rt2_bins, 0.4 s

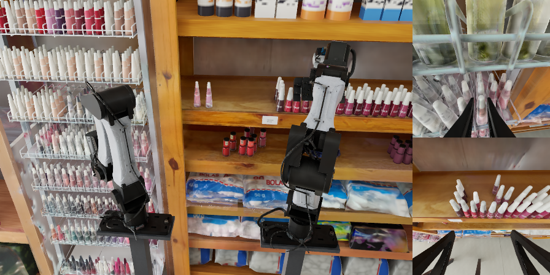R 278 -268 319, 85 3 -53, 2 -100 -2, 95. L 291 342 102, 98 -8 -17, -8 -100 0, 24. Camera -695 -38 749, 85 8 -53, 9 -100 0

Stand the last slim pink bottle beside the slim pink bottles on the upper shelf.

0 128 128 128 128 128 128 0 129 129 129 129 127 129 210
